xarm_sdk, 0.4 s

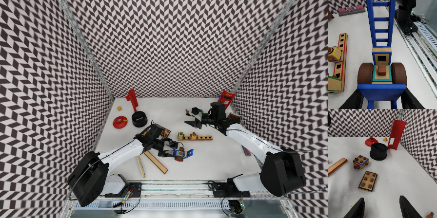R 354 -74 210, 33 86 -38, 94 -28 19, 52. L 177 8 122, -16 -82 -54, -97 23 -6, 52. Camera -44 66 797, 63 1 -78, 0 -100 -1
right.set_servo_cartesian([354.0, -74.4, 210.1, 153.1, -64.6, 98.1])
right.set_gripper_position(479)
left.set_servo_cartesian([176.8, 7.5, 121.9, -173.8, -56.9, -108.3])
left.set_gripper_position(485)

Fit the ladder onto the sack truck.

right.set_servo_cartesian([354.9, -84.2, 218.0, 158.4, -64.5, 88.5])
right.set_gripper_position(489)
left.set_servo_cartesian([159.3, 10.4, 82.8, -179.6, -52.7, -105.2])
left.set_gripper_position(102)
